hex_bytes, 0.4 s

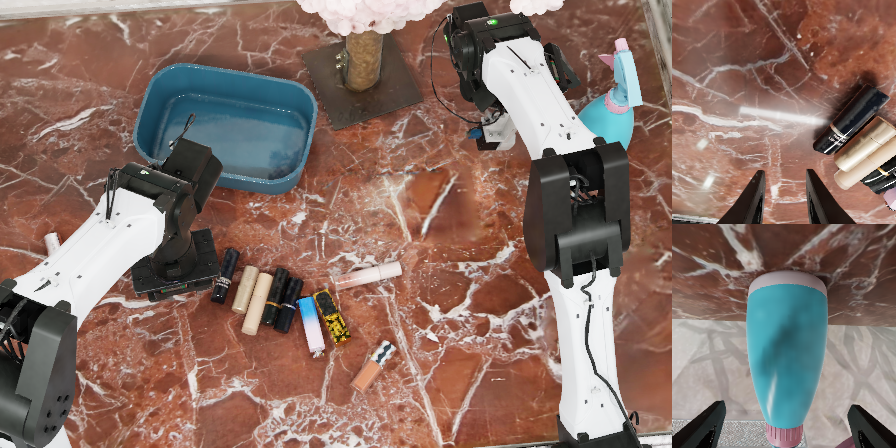R 322 1033 613, 81 58 11, -14 1 99, 87. L -195 1090 386, -2 100 -6, 97 3 25, 33. Camera 1149, 0 92 40, 100 0 0

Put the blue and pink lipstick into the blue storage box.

8008008008008008001576989E280181180583CADC
